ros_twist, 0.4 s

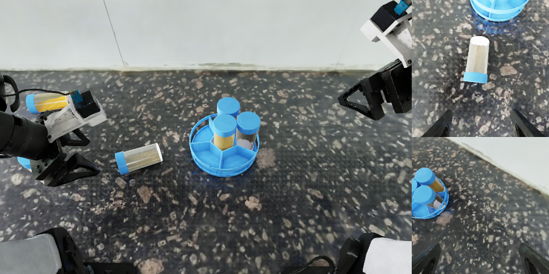R 285 -264 197, 54 39 -75, 58 -82 -1, 94. L 199 226 104, 26 -48 -84, -88 -48 0, 71. Camera -78 -1 547, 59 2 -81, 2 -100 -1

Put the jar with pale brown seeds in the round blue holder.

right_twist: {linear: {x: 0.000, y: 0.000, z: 0.000}, angular: {x: 0.00, y: 0.00, z: 0.00}}
right_gripper: {position: 0.094}
left_twist: {linear: {x: 0.036, y: -0.003, z: -0.041}, angular: {x: -0.03, y: 0.01, z: -0.04}}
left_gripper: {position: 0.072}
